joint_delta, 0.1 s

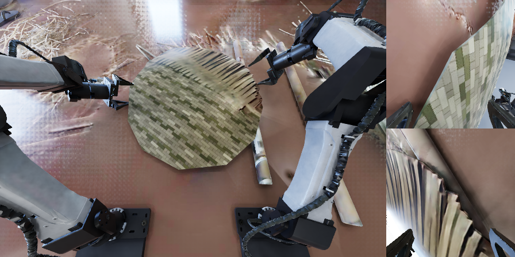R joints -16 150 143 -68 -33 30, 560 -295 86, 36 46 -81, -55 -60 -58, 93. L joints 22 126 84 -28 47 -33, 476 292 48, 49 -58 -64, 49 -42 76, 93. Camera 103 -1 451, 44 0 -90, 0 -100 0

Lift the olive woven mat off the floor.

R495500497504524498500 L503495503505473504500
